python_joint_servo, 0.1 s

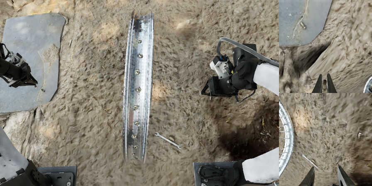R joints -5 102 56 -40 -19 -6, 305 -278 165, 9 33 -94, 5 -95 -32, 38. L joints 25 146 103 -56 17 3, 404 446 67, -1 -32 -95, 40 -87 29, 7. Camera 60 -1 870, 33 -2 -94, -3 -100 1
right.servo_j([-0.085, 1.786, 0.972, -0.700, -0.330, -0.097])
right.gripper.move(0.038)
left.servo_j([0.433, 2.553, 1.803, -0.981, 0.297, 0.048])
left.gripper.move(0.007)

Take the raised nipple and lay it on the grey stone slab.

right.servo_j([-0.105, 1.912, 1.005, -0.659, -0.196, -0.153])
right.gripper.move(0.039)
left.servo_j([0.447, 2.685, 1.935, -0.932, 0.194, 0.055])
left.gripper.move(0.000)
